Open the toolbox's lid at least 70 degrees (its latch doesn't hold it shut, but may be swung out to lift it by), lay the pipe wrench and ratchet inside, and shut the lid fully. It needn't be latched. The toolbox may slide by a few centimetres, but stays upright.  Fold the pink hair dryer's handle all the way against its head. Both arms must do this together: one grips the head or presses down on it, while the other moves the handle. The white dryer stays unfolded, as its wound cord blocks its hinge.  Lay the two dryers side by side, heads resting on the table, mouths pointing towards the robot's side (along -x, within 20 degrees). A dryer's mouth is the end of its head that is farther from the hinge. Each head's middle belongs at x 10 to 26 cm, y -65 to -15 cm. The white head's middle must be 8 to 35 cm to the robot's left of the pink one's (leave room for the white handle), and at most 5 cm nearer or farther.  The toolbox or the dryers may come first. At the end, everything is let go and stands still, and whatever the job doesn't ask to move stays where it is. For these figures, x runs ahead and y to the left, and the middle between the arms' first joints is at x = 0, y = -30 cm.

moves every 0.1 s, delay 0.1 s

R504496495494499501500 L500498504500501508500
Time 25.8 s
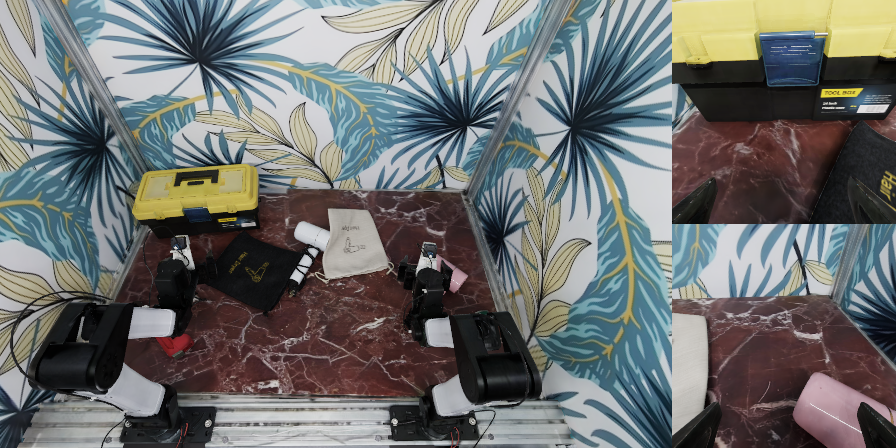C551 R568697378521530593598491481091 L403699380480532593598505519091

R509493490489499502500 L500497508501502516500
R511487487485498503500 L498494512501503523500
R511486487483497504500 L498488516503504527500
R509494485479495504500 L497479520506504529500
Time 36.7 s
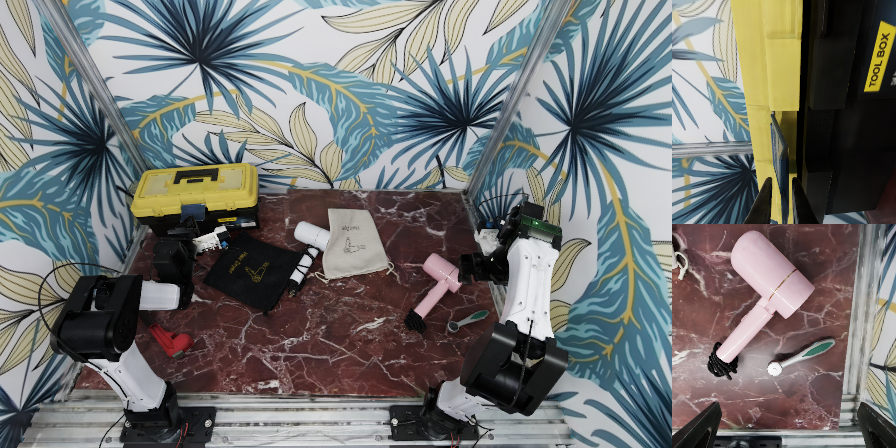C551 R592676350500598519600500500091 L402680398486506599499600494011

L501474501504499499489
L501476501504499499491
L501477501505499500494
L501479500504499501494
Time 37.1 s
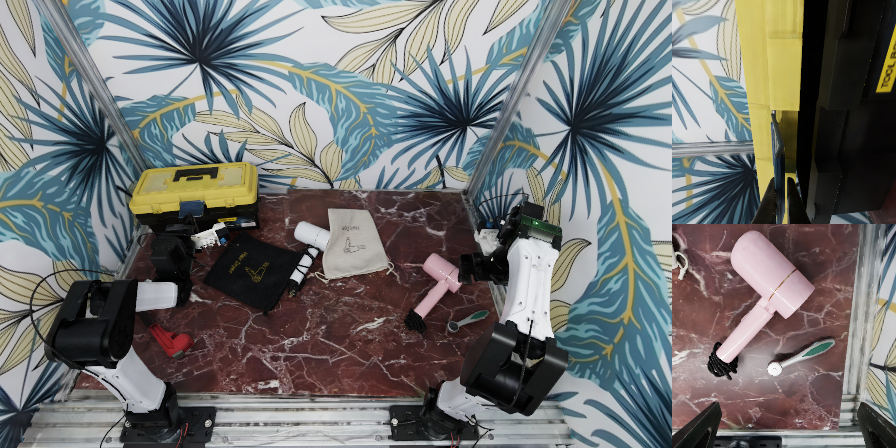C551 R592676350500598519600500500091 L402678399486506599501600494006

L501479500504499501494
L501467502504499501494
L500455504504499501494
L499441509504499501494
L498434513504500501495
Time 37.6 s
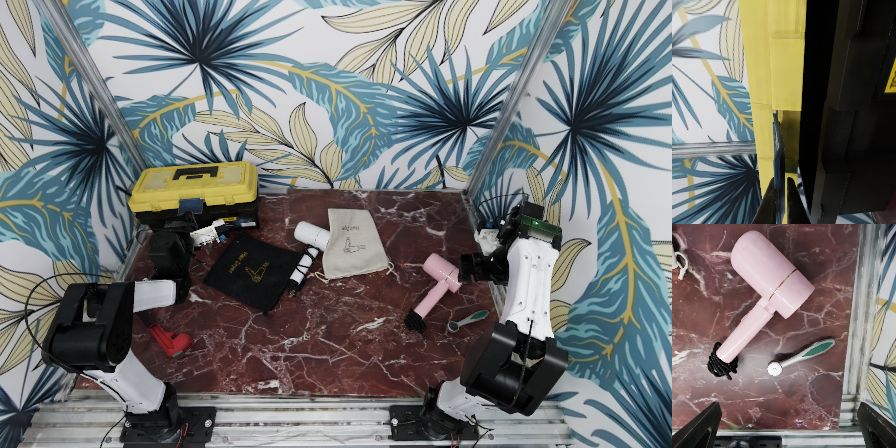C551 R592676350500598519600500500091 L402672400485505599501600495005

L497435518503500501496
L496433521503500501496
L496431526504500501496
L495430530505500501496
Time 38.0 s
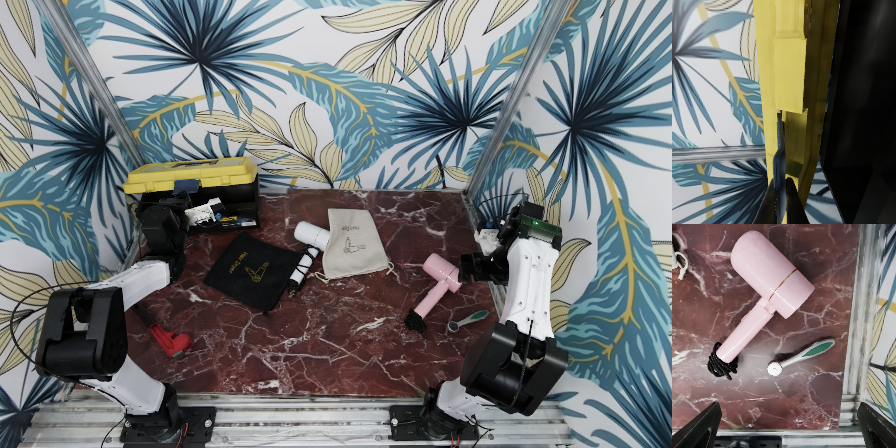C551 R592676350500598519600500500091 L401658408485507599501600493005

L494436535505500501496
L493440538505500501496
L493444537506501501496
L493447535506501501496
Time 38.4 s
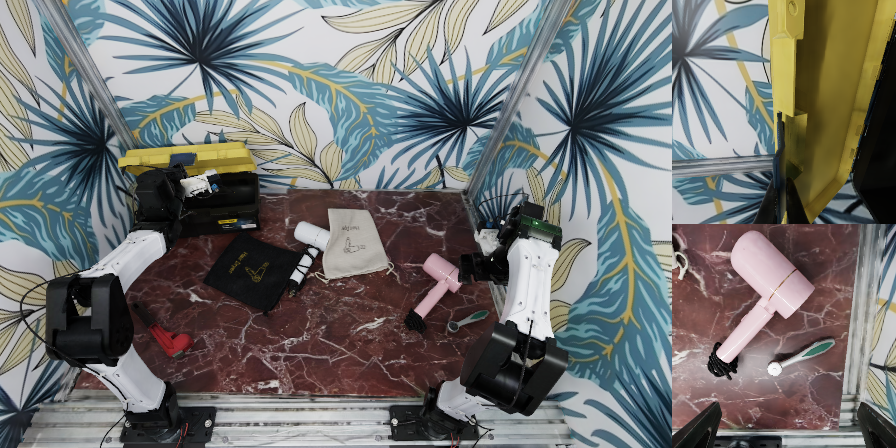C551 R592676350500598519600500500091 L399647422485509598501600491005

L495454522507501501496
L495456519508500502496
L495457519509500502496
L495456524509500502496
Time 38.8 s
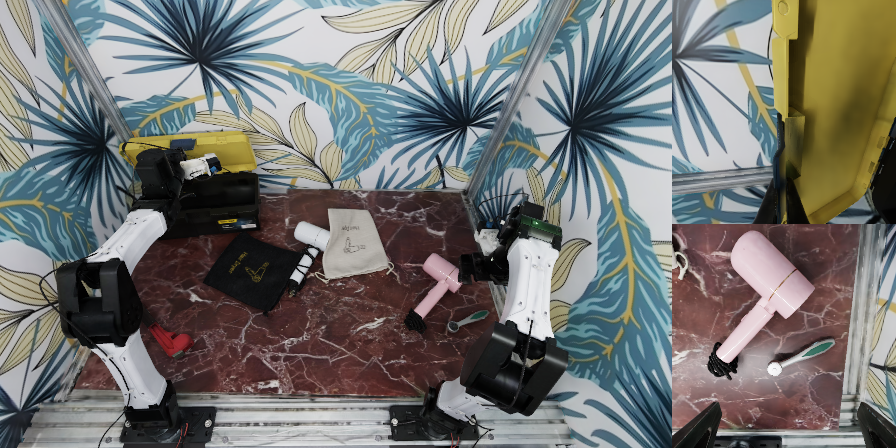C551 R592676350500598519600500500091 L398645431485512598502599489005

L495457524510500502496
L496459513510500502496
L497460504510500502496
L498468497510500502496
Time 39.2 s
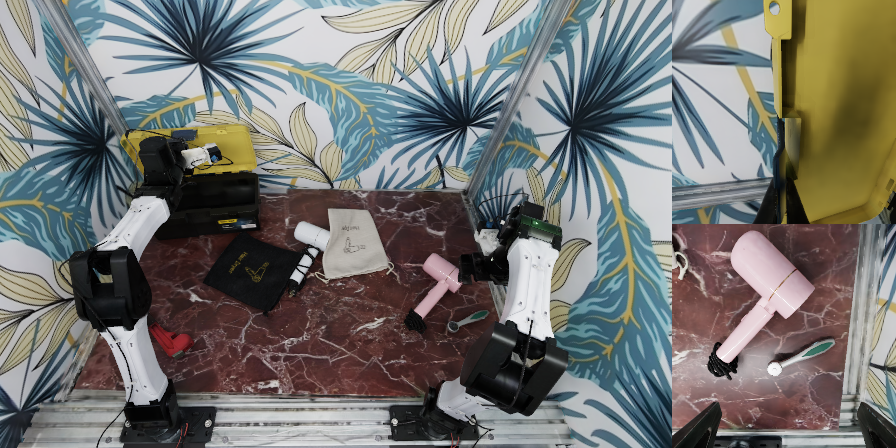C551 R592676350500598519600500500091 L396644438485512598502599488005

L498474496510500502496
L498479496510500502496
L499482496510500502496
L499485496509500502496
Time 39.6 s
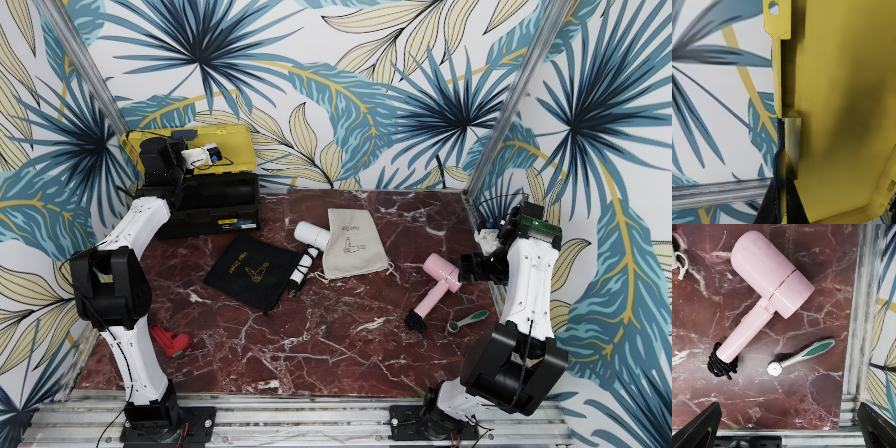C551 R592676350500598519600500500091 L396644438485509598501600491005

L498487496507500501496
L498489496506500501496
L499492496505500501496
L499495496505500501496
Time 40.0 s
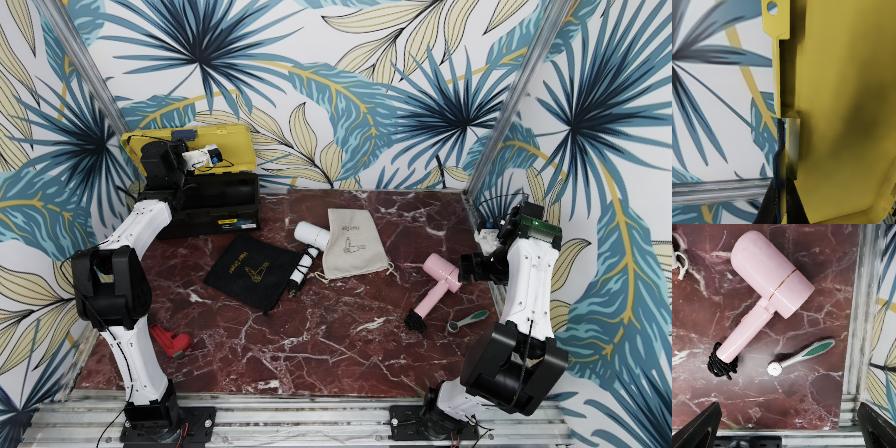C551 R592676350500598519600500500091 L396645438485506599501600494005

L498495496504500501496
L498494497503500501540
L499494497502500501540
L498495497501500500539
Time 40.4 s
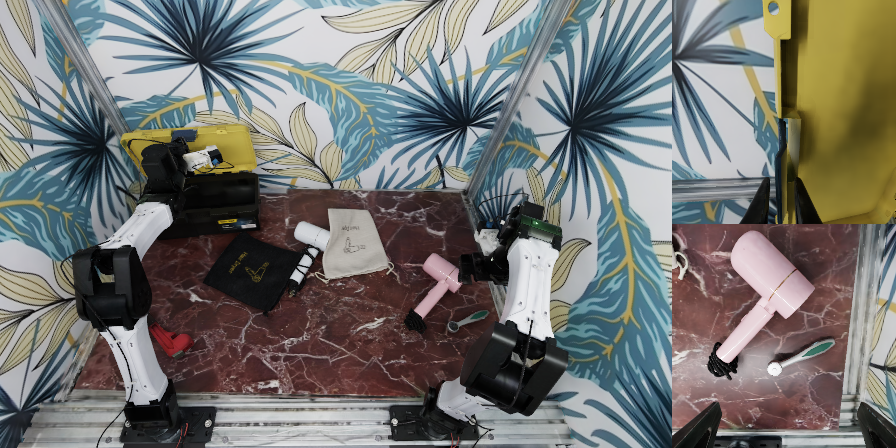C551 R592676350500598519600500500091 L397644438485503599500600497043

L498497497500500500513
L498498497499500500507
L499498497
L499498497
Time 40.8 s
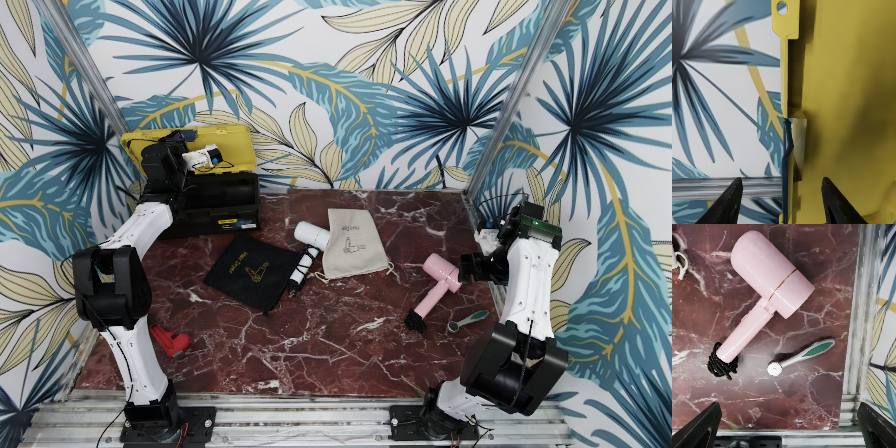C551 R592676350500598519600500500091 L396644438485502599500600498055

L498498497
L498498497
L499498497
L498498497
L498499497
L499499497
L498498497
L498498497
L499498497
L499498497
L498499497
L499498497
L499498497
L499498497
R500503499500503500500 L501496482
R500506498500506500500 L503494468
R501508498500509500500 L504489454
R500509496500509500500 L504475461503500500500
R501509495500510500493 L505472460503498496500
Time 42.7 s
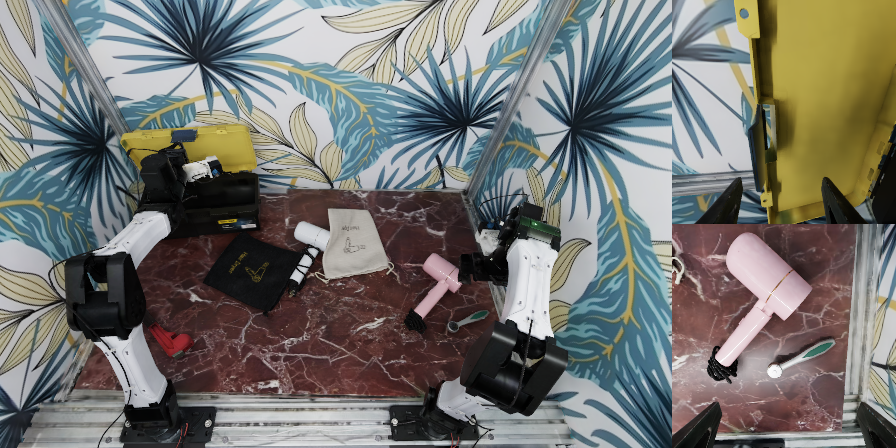C551 R593678350500598519600501495091 L397647428485508599501600492055

R501509494501512500493 L507480459500496492500
R501507494501512500500 L507495458496495490500
R501508494501514499500 L506504459492493485500
R501510494501516499500 L506511461489491481500
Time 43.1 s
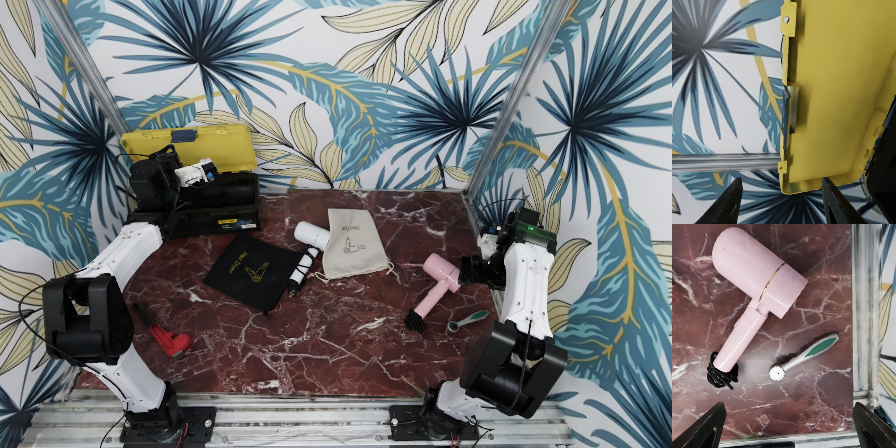C551 R593681349502598518599501485084 L399642417483508598508599494055

R502513493501518499492 L504519461486489477500
R502513493501519499492 L504524461484488476500
R502512495501519499492 L503527460483488475500
R502512495502519498500 L502529459482487475500
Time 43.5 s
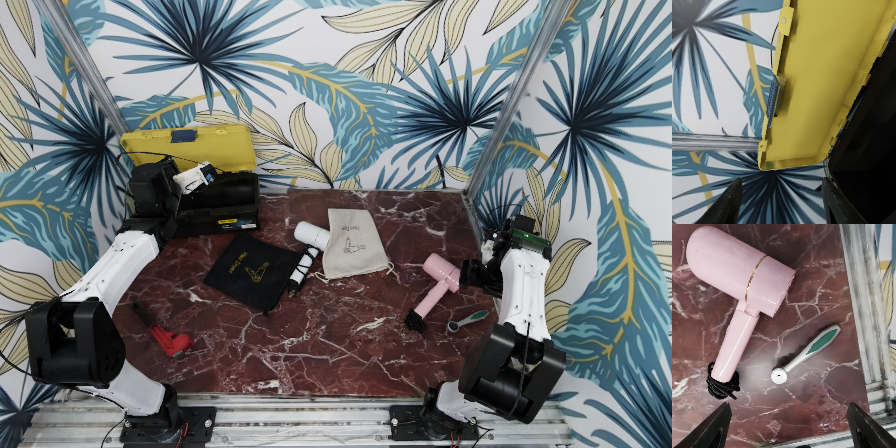C551 R594685347504598517595502469075 L401644408478522595529594485055

R501512495502519498494 L501530458482487475500
R501512495502519498500 L502530457482486476500
R502511495502519498494 L501529457482486476500
R502512496501519498500 L501526457483485476500
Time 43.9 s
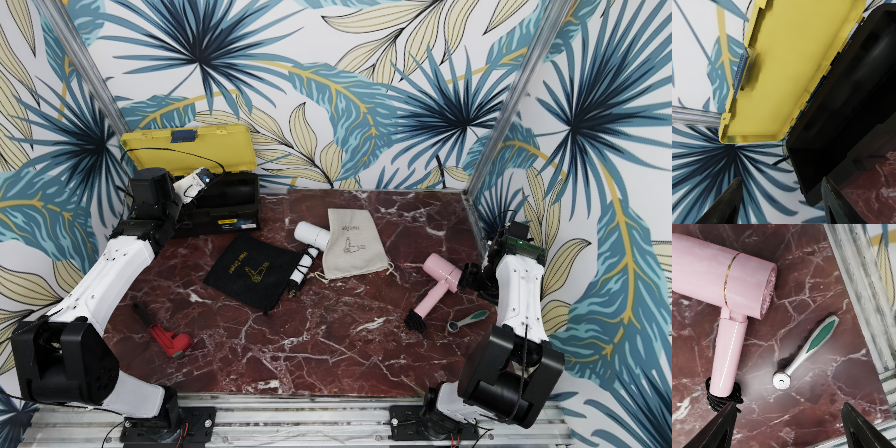C551 R594690346507598516588501453068 L403652398475541588552582477055

R502513495501519498494 L500523458484484477500
R502513495501519498500 L499518459485484477500
R502513494501520498495 L498515460486483478500
R502513494501520498500 L497515460486483478500
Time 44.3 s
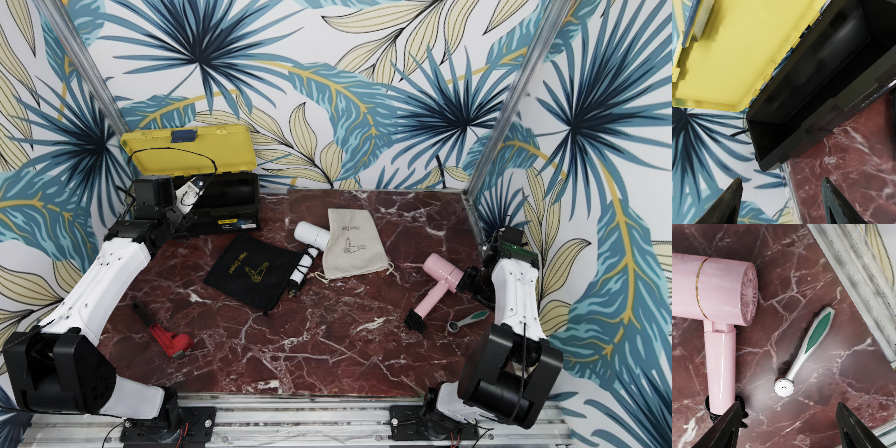C551 R595694345510599514578501438061 L403660388474559576572565475055

R502513494501520498494 L497516460486482479500
R502513494501519498500 L496517460486482479500
R503513494501519498494 L493517461486481480500
R503514494501519498500 L492516462486480480500
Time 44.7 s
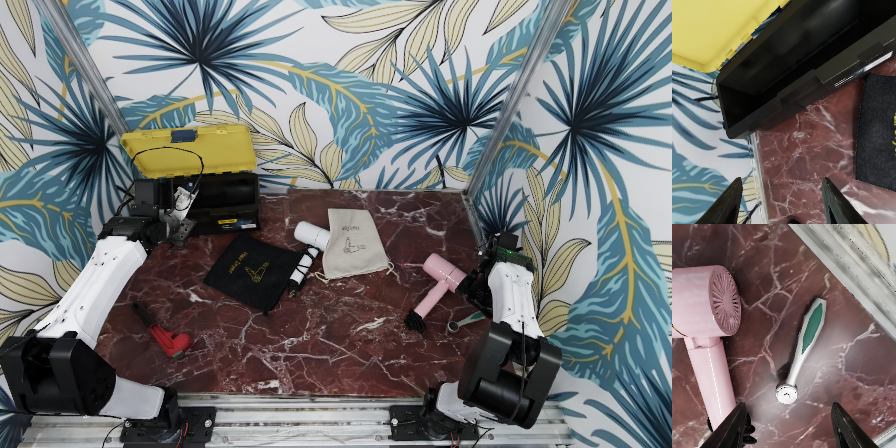C551 R595698343512598512566501425054 L401666380475573564587547481055

R503514494501519498494 L492516464487480480500
R502515493500519498500 L492517465486480481500
R502516493500519498494 L491521465485479481500
R502517493499520498500 L491522466484479482500
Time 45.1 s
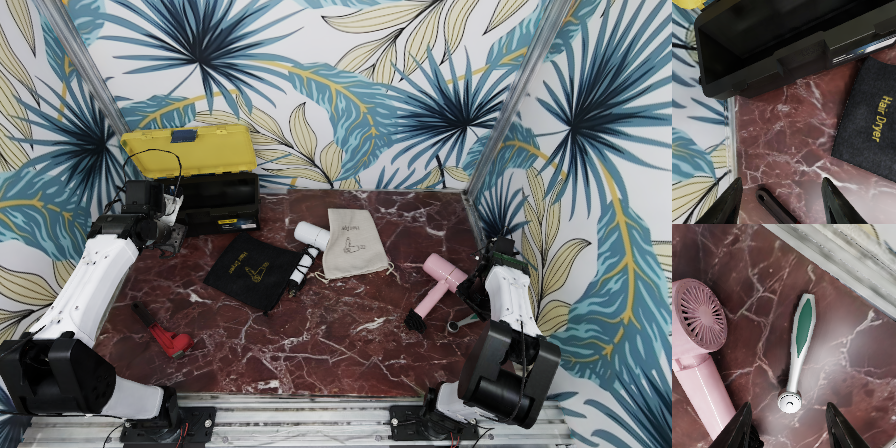C551 R596702342515598511552502415046 L398670372477582552596529496055

R502513494499515498500 L492525466484479482500
R502510495498509498500 L493526466483479483500
R501506495498505498500 L493527465483479483500
R500506494498503498500 L493528464483479483500
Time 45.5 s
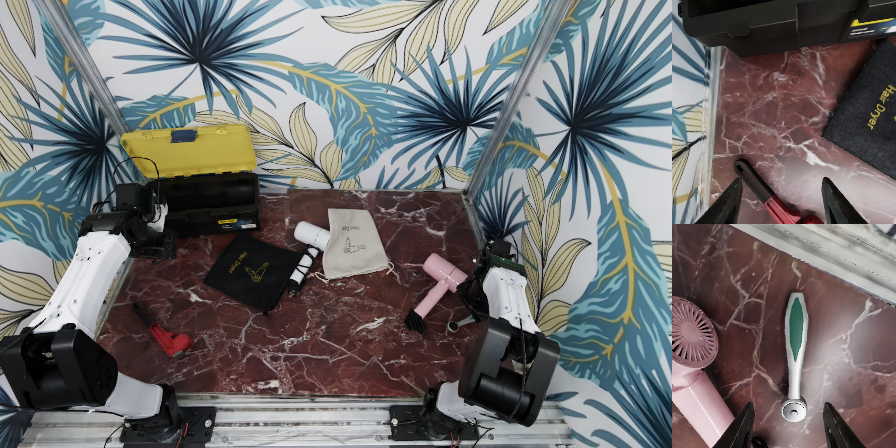C551 R596704342516598510542502409045 L394677365482591537598514514055

R500506494498502498500 L492529462483479484500
R499506494497501499500 L493531461482479484500
R499505494497501499500 L494536458480479485500
R500505494497501499500 L494539457479478485500
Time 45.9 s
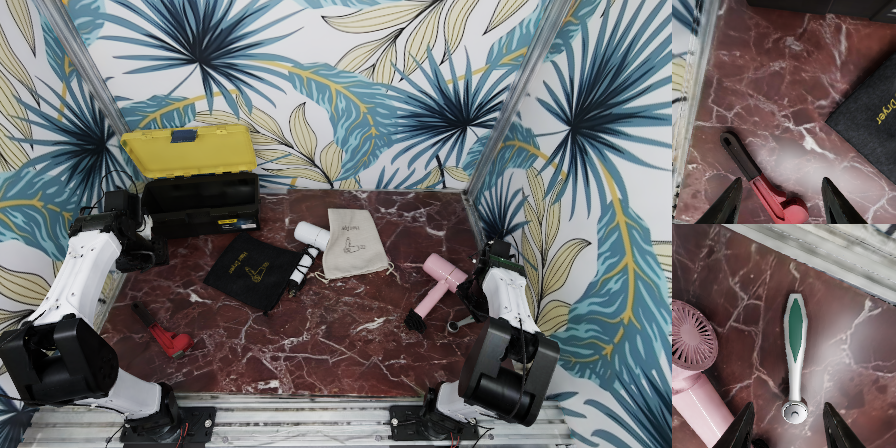C551 R596704342516598510541503409045 L389683358489596525594502534055

R500505494 L494539455479478486500
R500505494 L494538455479478487500
R499505494 L495535457481479488500
R500505494 L497531460482481489500
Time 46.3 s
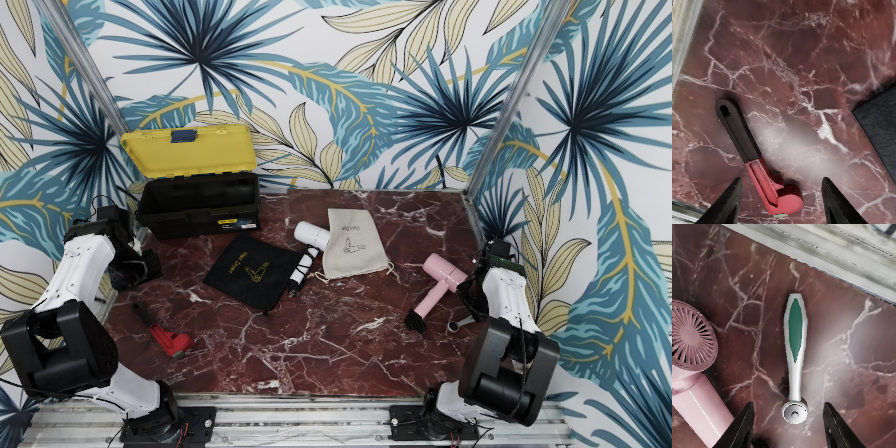C551 R596704342517598510541502409045 L384695350496599509584498555055

R499504494 L499525464484484490500
R499504495 L503517472487490492500
R499504495 L505514473488492493500
R499504495 L506513474488493493500
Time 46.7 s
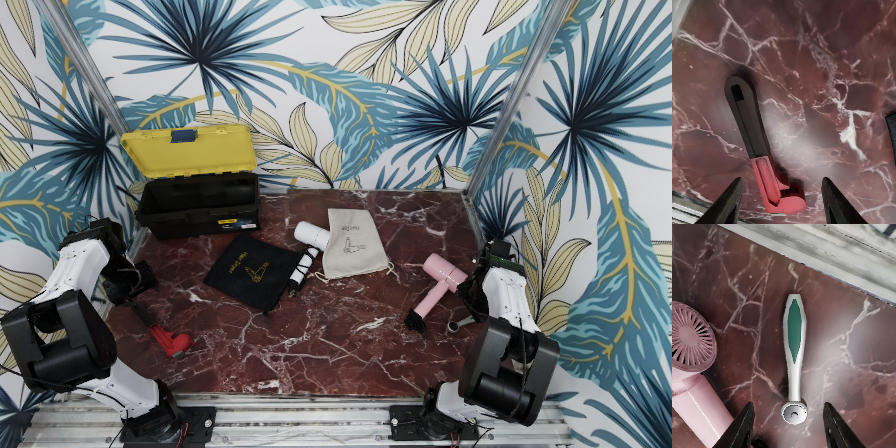C551 R596704342517598510541502409045 L382700345501600502576498565055

R499504495 L505513473488492493500
R499504495 L504513474488493493500
R499504495 L506511475489494493500
R499503496 L506510476489495494500
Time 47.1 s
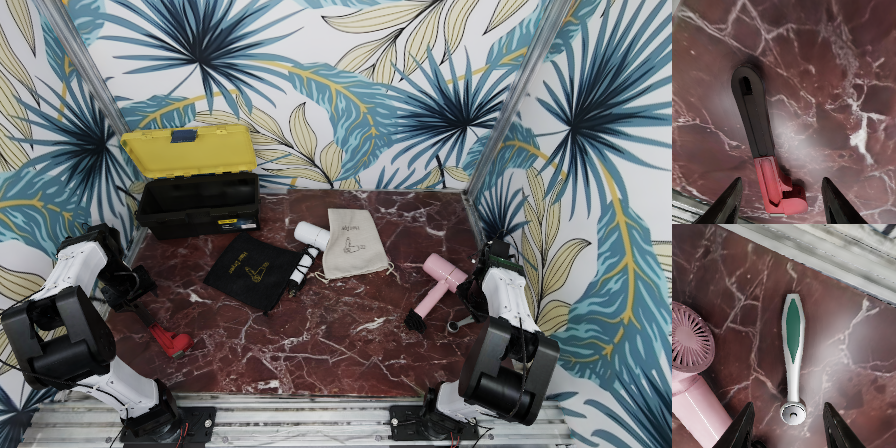C551 R596705342517598509541501409045 L381703342504600499571498570055

R499502497 L506510476489495494500
L506510476489495494500
L507508478490496494500
L508505480491497495500
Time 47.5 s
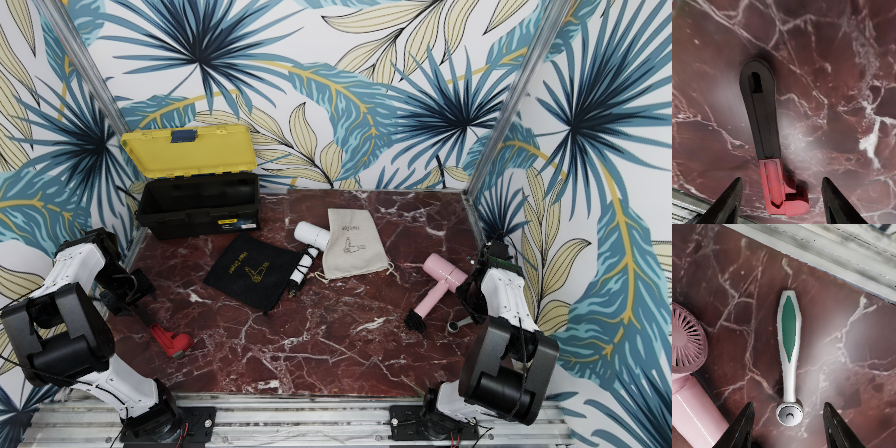C551 R596705341517598507540500409045 L380705340506600496568499573055

L509503482492498495500
L509503482492499496500
L509503482492499496500
L509503482492499496500
L509502482492499496500
L509502482492499496500
L509502482492500496500
L509502482492500496500
L509502482492500496500
L509502482492500496500
L509502482492500496500
L508502483492500496500
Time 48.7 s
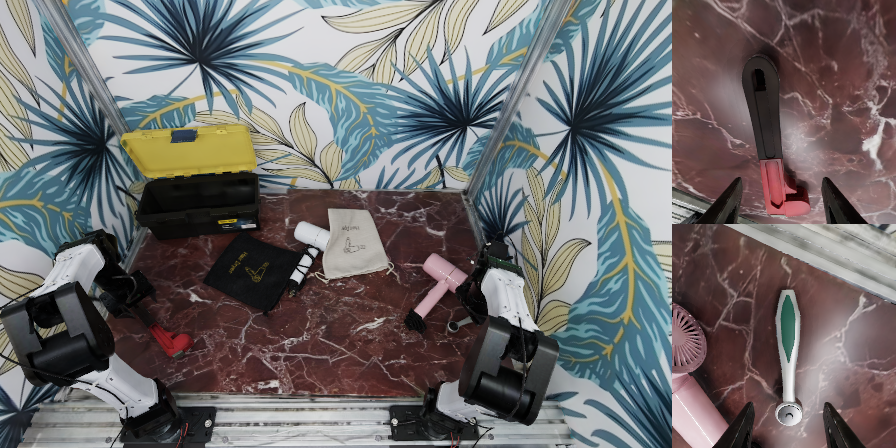C551 R596705341517598507540500409045 L380706339507600495567499574055

L507501486493500497500
L505500490495500498500
L503500493496500498500
L503500494497500499500
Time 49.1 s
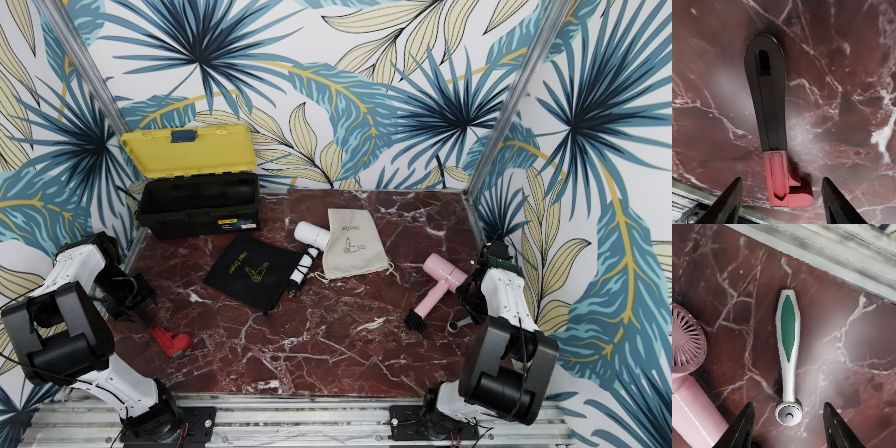C551 R596705341517598507540500409045 L382706337509599491567500574055

L502500494497500499500
L502500495
L502500495
L502500495
L502500495
L502500495
L502500495
L501500497
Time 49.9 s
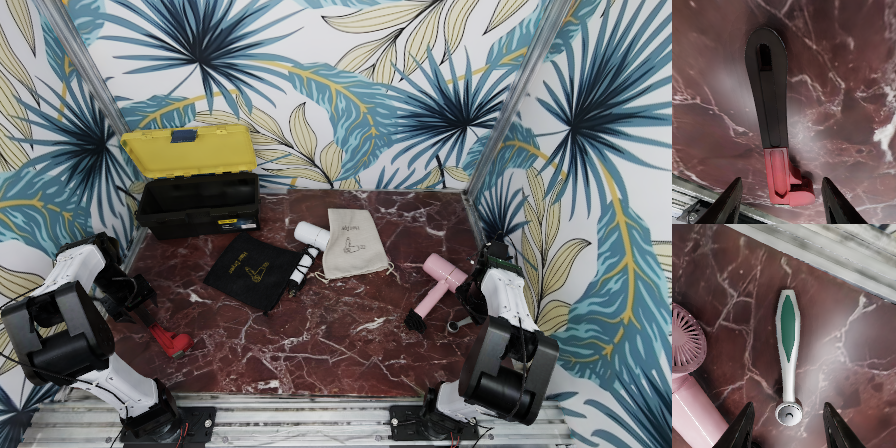C551 R596705341517598507540500409045 L382706336510599490567501574055

L501500498
hold
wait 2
R500510500501499499500 L499511497500497500500
R500521500 L499521495500495500500
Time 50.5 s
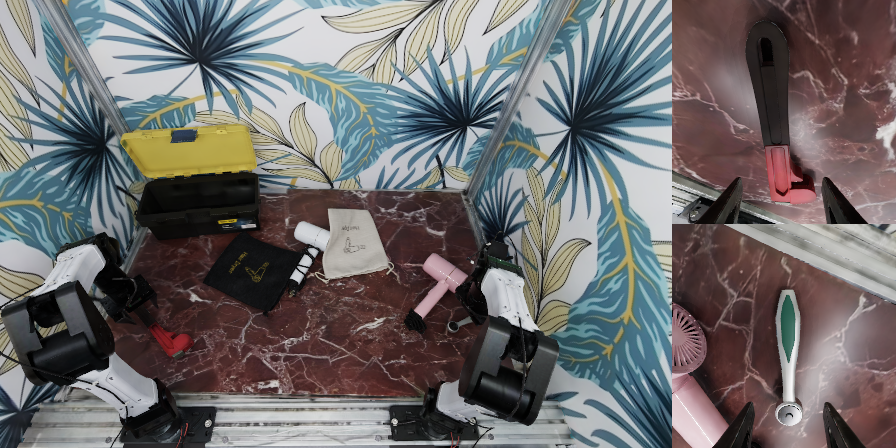C551 R596706340517598507540499409045 L382707336510599489567501574055

R501528500 L498528496500494500500
R503527505 L495529501502494501500
R505525509503499498500 L493526507504496502500
R505525509503499499500 L493524509505497502500
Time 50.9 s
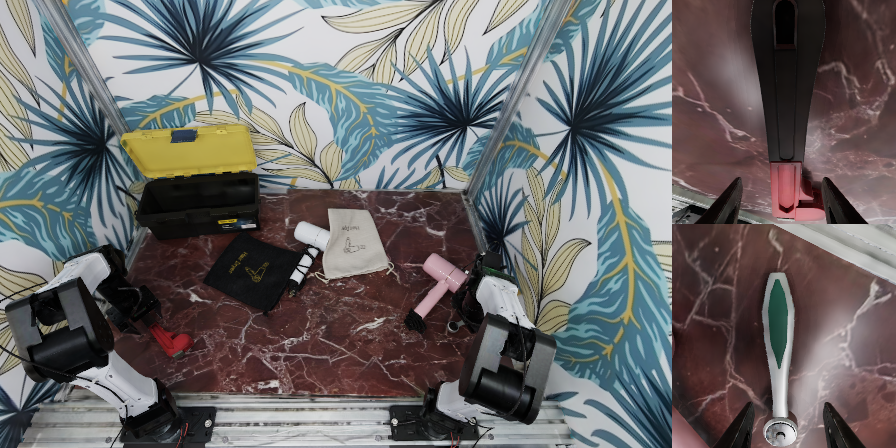C551 R595714338517598506541499409045 L384716332513598485563503577055

R504522508 L493522510505498502500
R504519508 L494521510505498502500
R504513508 L495515509505499502500
R504508507 L495508509504499502500
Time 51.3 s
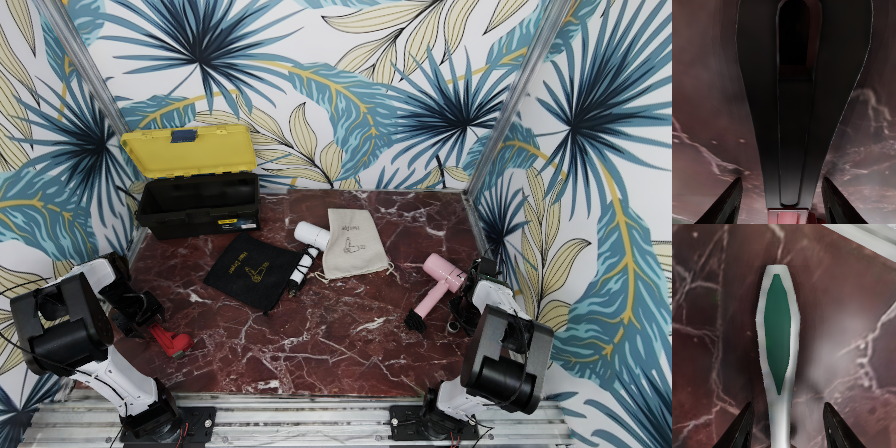C551 R595720339517598507541499409045 L383721332513598486563503578055

R503504506501499499460 L496508508504499502460
R502504504501499500460 L496508507504499502460
R502504503500499500478 L494507505502500503463
R502504503500499500486 L494507504502500503472
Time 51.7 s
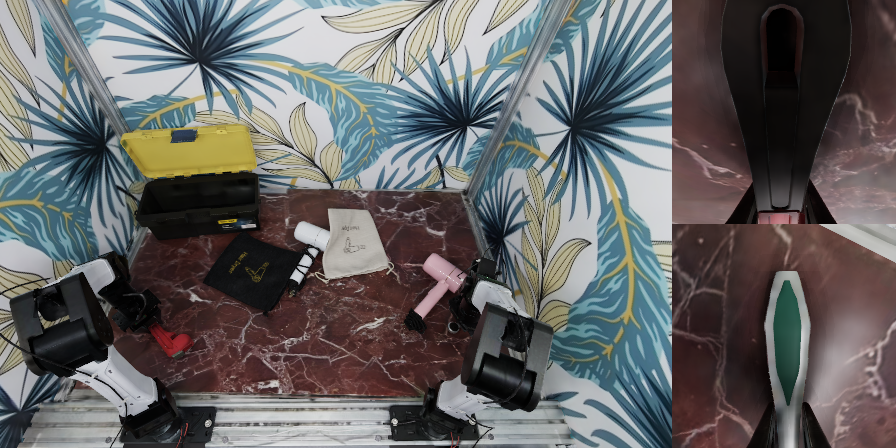C551 R596720340518598509541500409015 L384721333514598489561500579029

R502504502500499500486 L495507504502501503472
R501504502500499500486 L494507504502501503472
R501500502 L494502504502501503490
R501497502499500500490 L494496504502501503490
R501486502 L495486504502501503490
R502475502 L494475504502501503490
R503457505 L494457504502501503490
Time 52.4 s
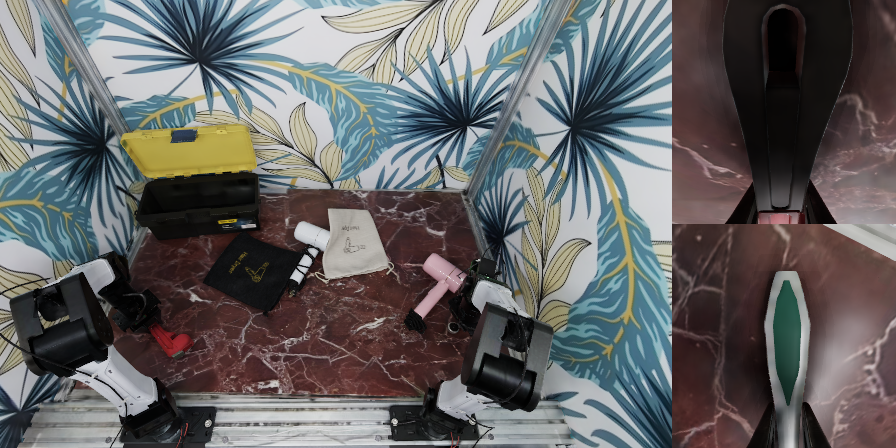C551 R595719338517598505541498409015 L383721333514598488561501579028

R504443507 L495441505502501503490
R504454507503499499490 L498448503503501502490
R502473502 L501462499
R500491497 L504479493
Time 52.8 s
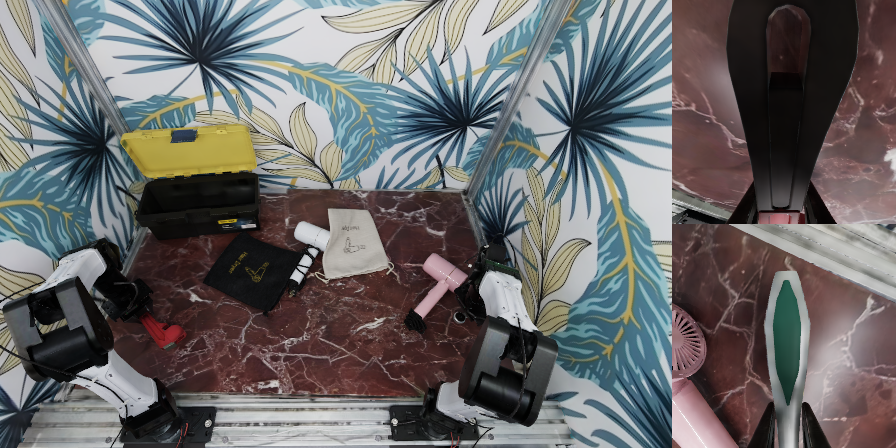C551 R596706341519598510541502409015 L381709336510599491561501579028

R500496498 L504485494
R502495502 L501486498
R503495504 L500486500
R504495505 L500486500
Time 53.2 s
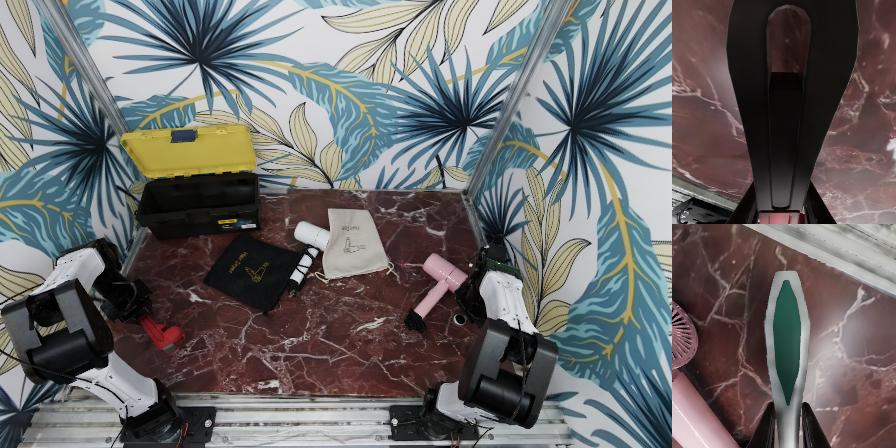C551 R595706339517598506541499409015 L382709334512599488561502579028

R504495506 L500486501
R504495506 L500486501
R504495506 L500487501
R504495506 L500487501
R504495506 L500486501
R504495506 L500487501
R503495506 L500486501
R502496505 L500486501
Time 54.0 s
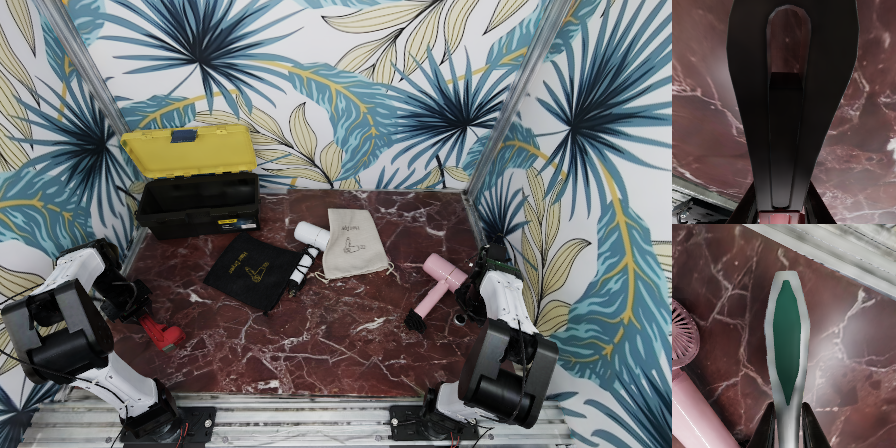C551 R595706340517598507542499409015 L382709334512599488561502579028

R501498503 L500487501
R501498503 L500486501
R501498503 L500486501
R501498503 L500486501
R501498503 L500487501
R501498503 L500486501
R501498503 L499487501503501501490
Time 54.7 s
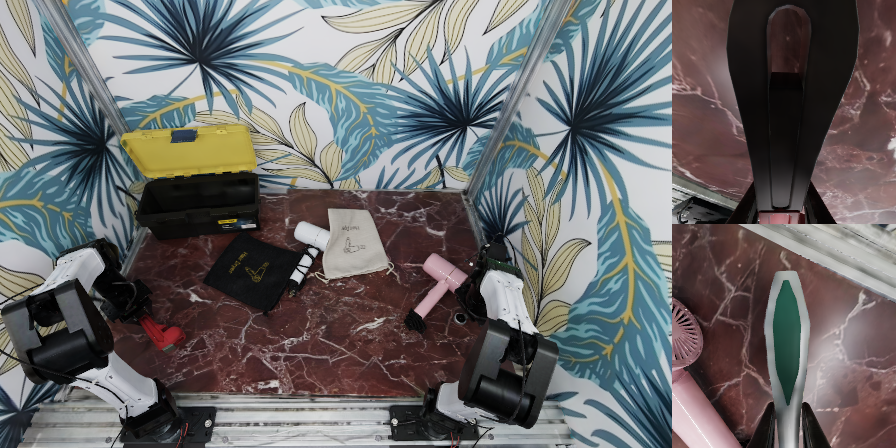C551 R595705340517598507542499409015 L382709334512598487561503579028

R501498503 L499487502503501502490
R501499502 L499487503503501502490
L499487503503501502490
L499487503503501501490
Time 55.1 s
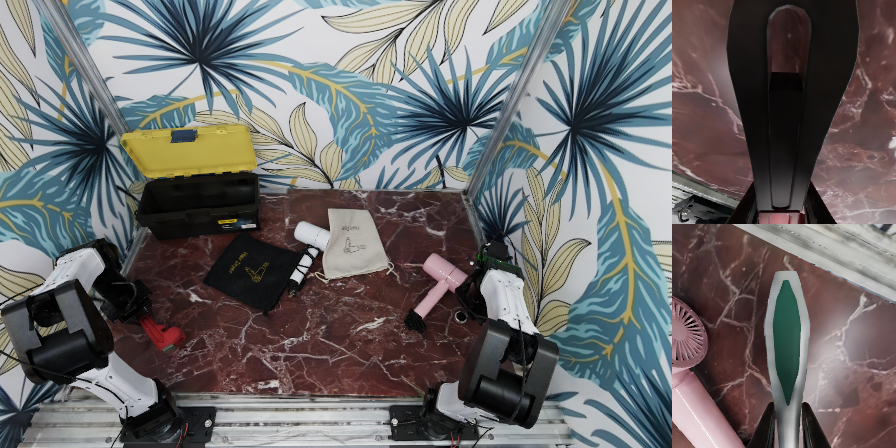C551 R596705341517598508542500409015 L382709333512598487562503579028

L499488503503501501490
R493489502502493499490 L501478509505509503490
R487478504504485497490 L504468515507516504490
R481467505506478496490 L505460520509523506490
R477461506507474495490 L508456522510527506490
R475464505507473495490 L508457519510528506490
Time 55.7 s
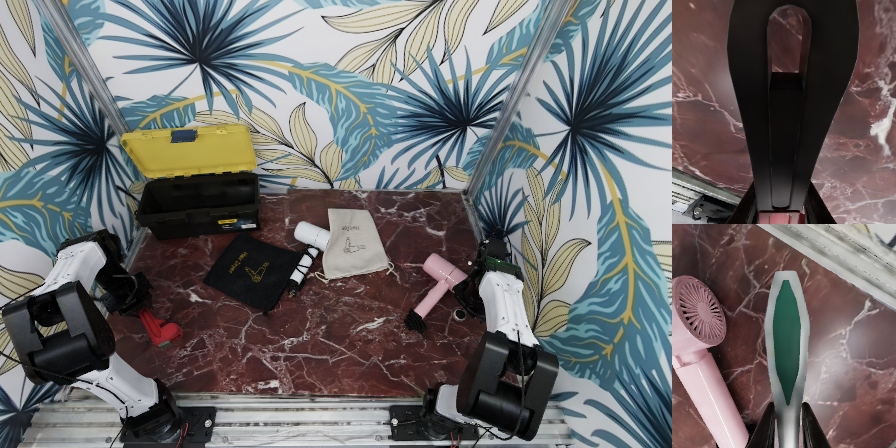C551 R592697342519597517556503418015 L383701339506599492574501567010

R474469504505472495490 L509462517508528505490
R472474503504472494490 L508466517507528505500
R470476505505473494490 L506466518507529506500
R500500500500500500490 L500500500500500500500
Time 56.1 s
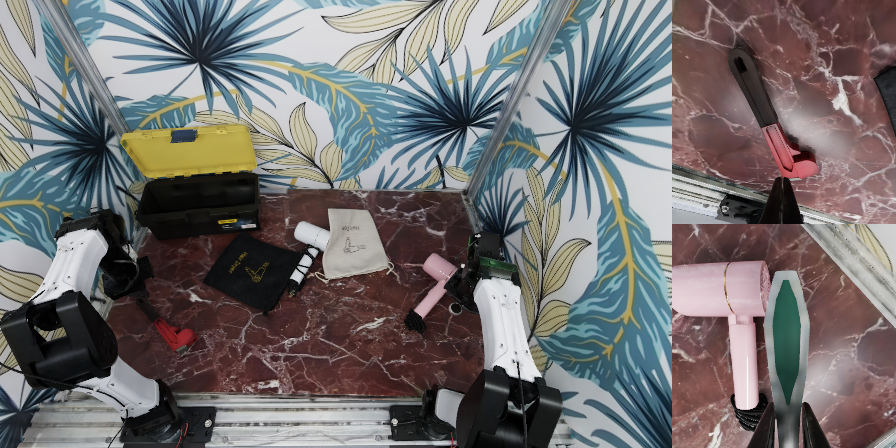C551 R583688344518594528577504437015 L387690345502600498589499546000

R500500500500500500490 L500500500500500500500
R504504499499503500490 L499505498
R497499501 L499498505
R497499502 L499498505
